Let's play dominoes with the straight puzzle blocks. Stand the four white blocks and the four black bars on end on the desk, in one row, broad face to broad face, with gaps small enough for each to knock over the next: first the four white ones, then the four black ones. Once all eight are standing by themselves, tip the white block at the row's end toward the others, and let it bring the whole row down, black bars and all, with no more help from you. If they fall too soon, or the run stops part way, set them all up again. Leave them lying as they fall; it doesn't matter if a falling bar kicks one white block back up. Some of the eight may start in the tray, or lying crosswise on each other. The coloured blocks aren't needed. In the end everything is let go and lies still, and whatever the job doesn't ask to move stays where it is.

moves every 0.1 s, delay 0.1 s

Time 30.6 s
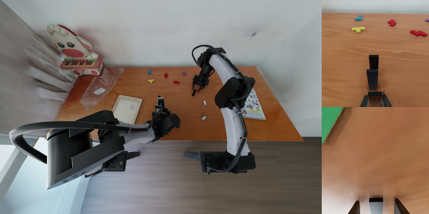C565 R556637345490598481588500453036 L494625310493532595600501507014

L499503500
L499503500
L499503500
L499503500
L499503500
L499503500
L499503500
L498502500
L498502500
R500501499500500500471 L499502500500500501538
R500501499500500500471 L499502500500500501538
R500500498499500500488 L499500500500499501524
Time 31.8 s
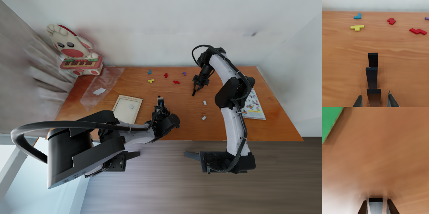C565 R556637345490598481588500453017 L494626309494533594600501505038

R500500498499500501495 L501493501
R499500498499500501495 L501491502502498499500
R499500499500500501494 L502490502503498498500
R500494499501500500490 L502485499503498498500
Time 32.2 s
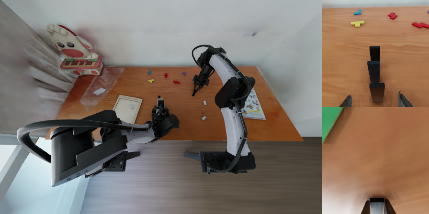C565 R556637345490598481589500453014 L493628309494535594600504505051

R500488498502499500490 L503481495503499498500
R497478496506498499490 L505472490503499497500
R495467494509497498490 L506464487503499494500
R488462487515496496490 L506461484501498492500
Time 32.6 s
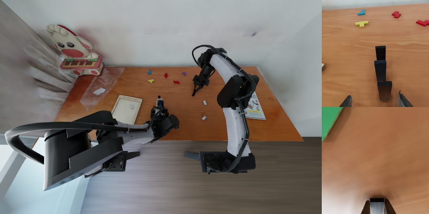C565 R556637344489598483589502454014 L491626308491535593599509506051

R479458482520495495490 L504461484499497490500
R472455476522494494490 L498465489495495486500
R471458474523495493490 L493469493491494483500
R474468473522496492490 L490478498486493480486
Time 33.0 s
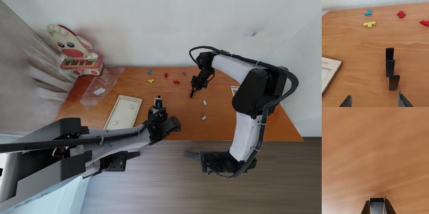C565 R548631339491600502592509462014 L487618302487542590599511509051

R477475471522498492490 L487485502482492479486
R478477471522498492490 L485491506480491479493
R479476472523499492490 L487494505479492479500
R479476474524499492490 L489496505478492480500
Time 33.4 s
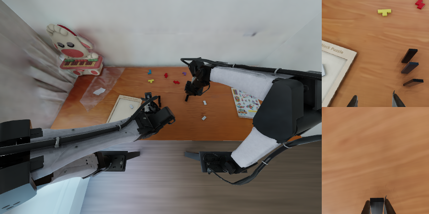C565 R537628329494597524595513472014 L478615303484560578598504518037

R479477475524500492490 L489497505477493481500
R480478475524500493490 L489497506477493481500
R481479476525501493490 L489497505478494481500
R481479477525501493490 L490497505478494482500
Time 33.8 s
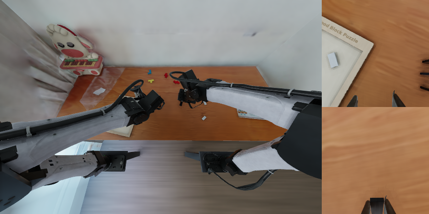C565 R526627320496589545598513483014 L469616306483580558595499530037

R481478478526502494490 L491497505478495482500
R482478480526502494490 L492497507478496483500
R482478480527502495490 L491501507477497484500
R482478482527502495490 L490505506476497485500
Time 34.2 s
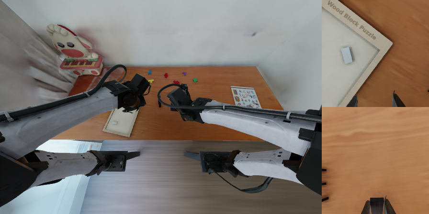C565 R516627311496577564599511493014 L460615308489593535590495542037

R481479482528502495490 L490505506477497485500
R480480485528502495490 L490504507478497484500
R481486486527503494490 L490504508479497484500
R494493491519504493490 L498502507486500487500
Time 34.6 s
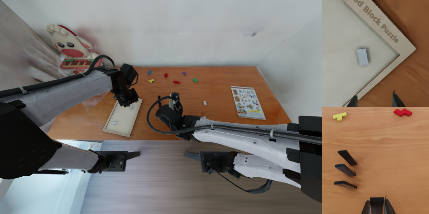C565 R503624305492558581599511502014 L451617311497600508585498552037

R496496495517504493490 L500502507488500488500
R493494500517503495490 L500501506488500489500
R489497498516502494490 L496502508489498490500
R496498497512502492490 L499502507492499492500
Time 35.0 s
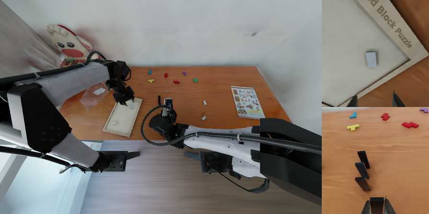C565 R497625304492544590599509504014 L447619313505600492583500556037

R499496499512502493490 L501504506493499492500
R498493501512502495490 L502505506494499492500
R499496499511502494490 L500507505493499493500
R501499498509501493490 L500506504494499494500
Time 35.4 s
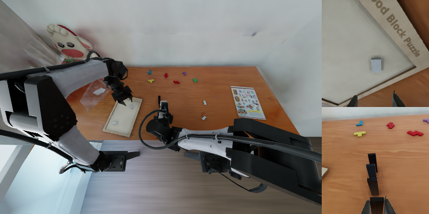C565 R493626305492534594600507507014 L444621314510598483582502558037

R502498498508502494490 L502504505495500494500
R502498498508502494490 L504504504495499494500
R500498498509501495490 L505506504495499494500
R501498497508501494490 L506506503495499495500
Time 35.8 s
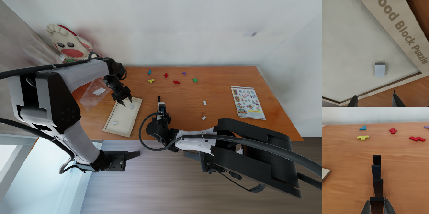C565 R491627305491527596600505508014 L443623314513596477581504559037

R504499497505502493490 L506503503497499495500
R506497497503503495490 L506501503499499496500
R505494497503503498490 L505499503500500496500
R505494497502503499490 L505499503500500497500
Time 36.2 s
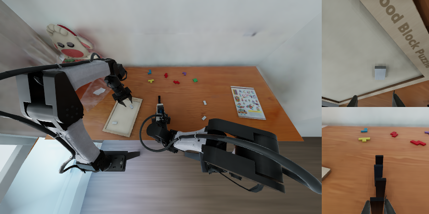C565 R491628305491524597600500510014 L443624314514595473581504559037

R504494497502503499490 L504499503500500497500
R504495498 L504499503500500497500
R503495499 L504499503
R502496500 L503500501
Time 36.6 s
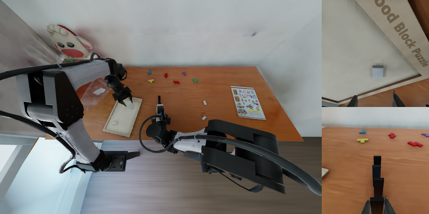C565 R491627305493522597600498508014 L444624315516595474581503559037

R501497500
R499497500
R499497500
R499496500
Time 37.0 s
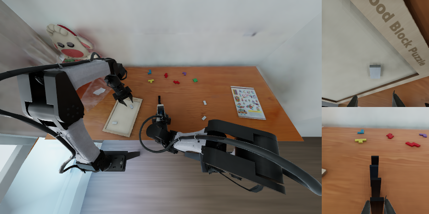C565 R492628305494522597600497507014 L444624315517595474581502559037

R499496500
R499496500
R499497500
hold
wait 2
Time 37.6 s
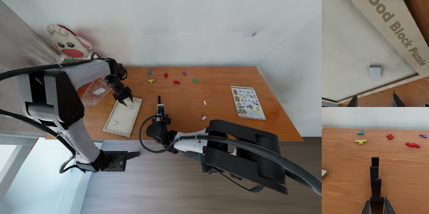C565 R492627305494522597600498507014 L444624315517595474581502559037

R499503501 L499507501
R499506502 L499512501
R499508503 L499514501
R499510503 L499515500
R500513503 L498514497
R501515503 L498515495
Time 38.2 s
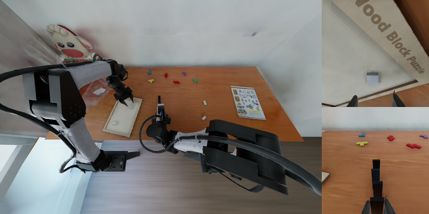C565 R491626305493520598600501507014 L444627317517595474581501559037

R501516503 L498513494498501501500
R501518503499499497490 L498513494
R501519503499499497490 L498513494
R502519502498499496490 L498513494
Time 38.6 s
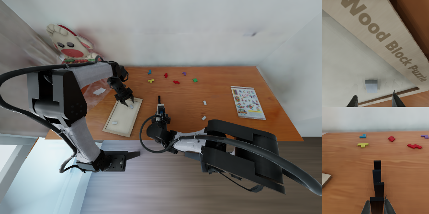C565 R491625305493519598600503507014 L444629317517595474581501559037

R503519502497499495490 L498512493
R503516503498499496490 L497510493
R502516503498500496490 L498508493
R502516502498500496490 L498507493
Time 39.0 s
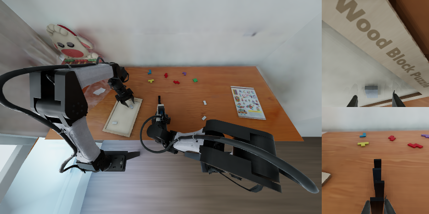C565 R491626305493519598600502507014 L444631317517595474581501559037

R502516502498500496490 L498507494
R501512502498500497490 L498507494
R500506502 L498505495
R499502502 L499503497
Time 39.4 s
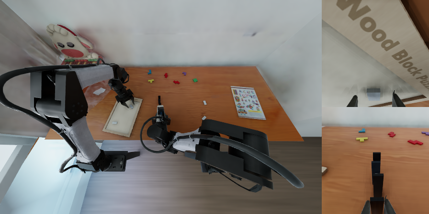C565 R491630305493521597600499508014 L444632316517595473581502559037

R499502502
R499502502
R499502502
R500502502
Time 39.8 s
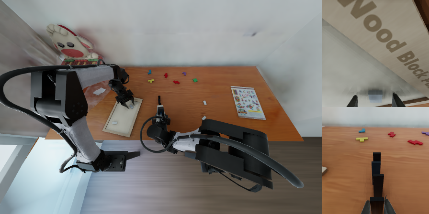C565 R491630305493521597600499507014 L444632315517595473581502559037

hold
hold
hold
R501501500500500500537 L500500500500500500471
R501501500500500500537 L500500500500500500471
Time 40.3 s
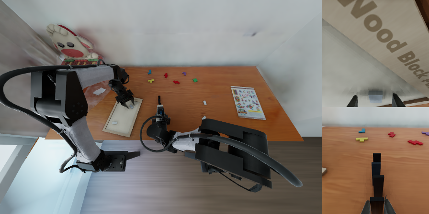C565 R491630306493522597600499508020 L444633315517595473581502559029

R501499499500500500524 L500500500500500500488
R500495499 L500500500500500500495
R500494499 L500500500500500500495
R500494499 L500500500500500500495
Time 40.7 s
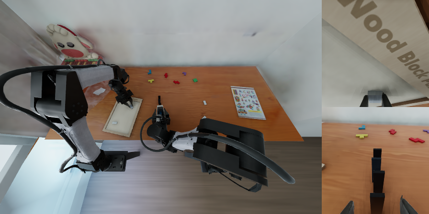C565 R491632305493523597600497508050 L444633315517595473581502559014

R500494499
R500489496 L499494500
R501485492 L500488500
R502476487 L501480501
R502469481501501503500 L502473502503501500490
R506467478499502505500 L507469506510502501490
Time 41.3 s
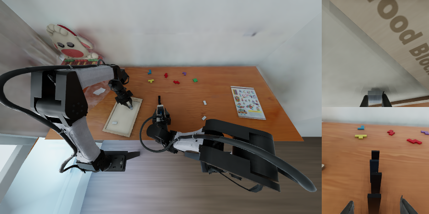C565 R492629304493524597600495508050 L444632313517594469581505558014

R512468479497503507500 L512466507516503502490
R521474484493506511500 L516467502520504505490
R526480487490508514500 L520474494520505506490
R527487490487510517486 L520482489519504508490
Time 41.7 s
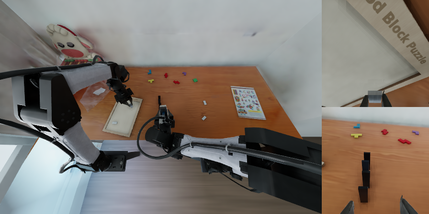C565 R498622298497532595600493505050 L447625313514597482584498555014

R525491493484511520486 L519486489519503508490
R523494496482512522493 L518487489520502509490
R521492500481512524500 L517487490520501508490
R518492501481512524500 L516488490520501508490
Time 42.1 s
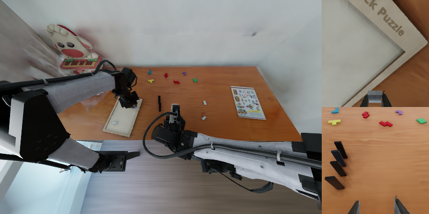C565 R511621294505549587600499494037 L455624308507600501588494547014

R518494500480511522500 L515489491521501508490
R518497499480510519500 L515490491521501508490
R518498499479510518500 L515489491521501508490
R518499499479509517500 L515489492522500508490
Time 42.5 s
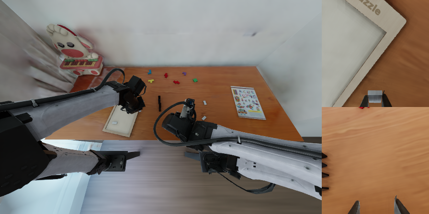C565 R521620294508568573597511479037 L462624304501598521592491539014

R518499500479509517500 L515489493522500508490
R518498499479508517500 L515489494523500508490
R517498499479507516500 L515489495523500507490
R516498499480506516500 L515489496524500507490
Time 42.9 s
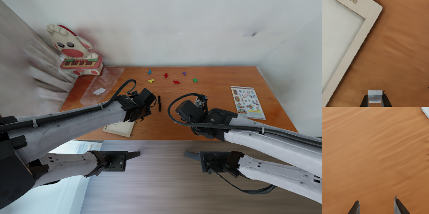C565 R532621293509584554591515461037 L469625299495592540595492530014

R516498500480505516500 L515488497524500506490
R516497500480505515500 L515488498524500506490
R516496501481504515500 L515489498524500506490
R515498502481504515500 L515493499524500507490
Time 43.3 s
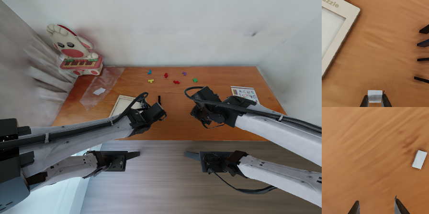C565 R543621293503595532582515445037 L477625296494580559597491522014

R517501502480503515500 L514497499523500508490
R517503502480503514500 L514498501523501508490
R517502503481503515500 L515497502524501508490
R516502505483502514500 L514496504523501508490
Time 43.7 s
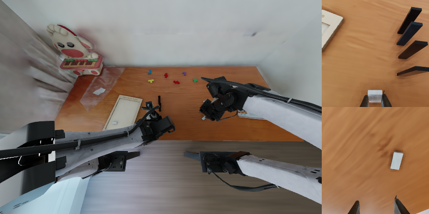C565 R553622293495599509573510433037 L484627294493565576599493515014

R514503505485502513500 L512496504520501508490
R510502506489500512500 L508495505517501507490
R506503506492500510500 L508495504515502507490
R503504506494500508500 L507495503514502507490
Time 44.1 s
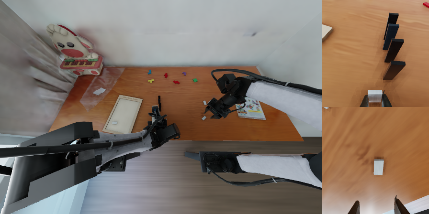C565 R560623293485598491568504426037 L490629295493550586599494512014

R502505505494500507500 L506497502512502508490
R502504505495500506500 L504497501510501507490
R501503506496500506500 L503496501508501506490
R499504506496500505500 L505496500508501505490
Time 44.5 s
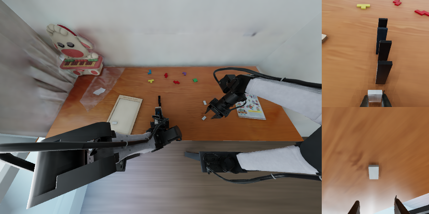C565 R562625294479596484565501424037 L492630296493540591600497509014

R498505505496500505500 L506496500509502505490
R497506504496500505500 L505498499508502506490
R497503505498500504500 L501497499506501506490
R497500505499500503500 L500496498504500505490
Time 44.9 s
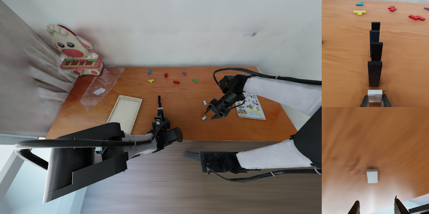C565 R563627294477595480565499424037 L494631297494535594600498507014

R497498505500500503500 L500495498503500503490
R498499505 L501496498502500502490
R498499505 L501496498
R498499505 L501496498
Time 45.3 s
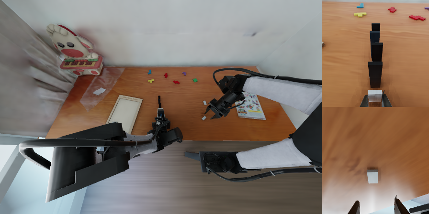C565 R562627294476595479564500423037 L494631297493533594600500507014

R498499504 L501497498
R499500502 L501497499
L501498500
L501498501
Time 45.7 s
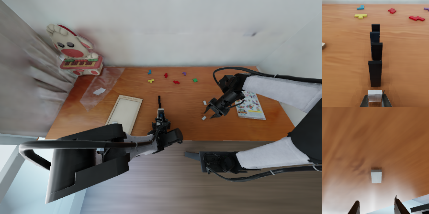C565 R562627295474594479564501424037 L494630296493532594600502507014

L502498501
L502499500
L502499501
L502499501
L502498501
L502499501
L502499501
L502499501
L502499501
L502499500
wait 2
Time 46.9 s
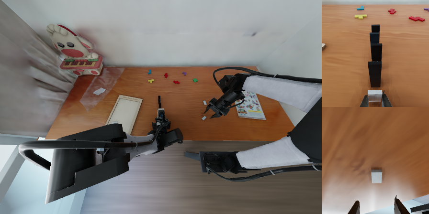C565 R562627295474594479565501424037 L494630296493532594600502507014

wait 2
R500507500 L500503501
R500513500 L499505502
R500515498 L499506503
R500516494 L497508503
R500516491 L496508502
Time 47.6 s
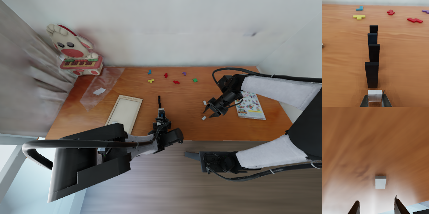C565 R562629297474595481565502424037 L495630297494531595600500507014

R500516490 L496508501
R500513490 L496508501
R500513490 L495509501
R500513491 L495509501
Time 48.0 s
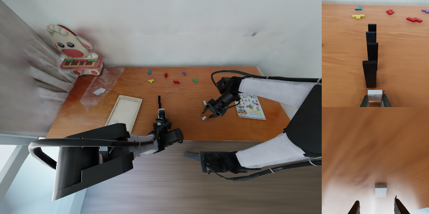C565 R562632297474595481565502424037 L495631297494531595600500506014

R500512490 L495508501
R500510490 L494507500
R500509490 L495507500
R500508491 L495506501
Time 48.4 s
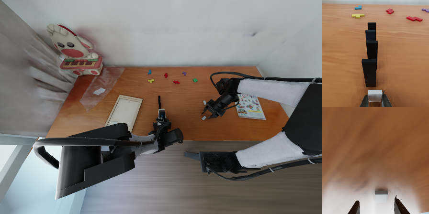C565 R562634297474595481565502424037 L495632297494531595600500506014

R500508491 L495506501
R500507491 L495505500
R500506491 L495504500
R500506491 L495504500
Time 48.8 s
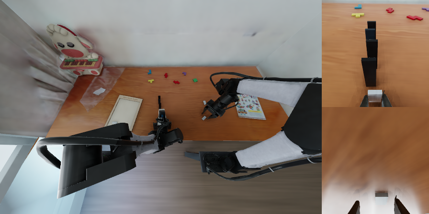C565 R562635297474595480565502424037 L495632297494531595600500506014

R500506491 L497503500
R500504493 L498502500
R500502496
R500501498
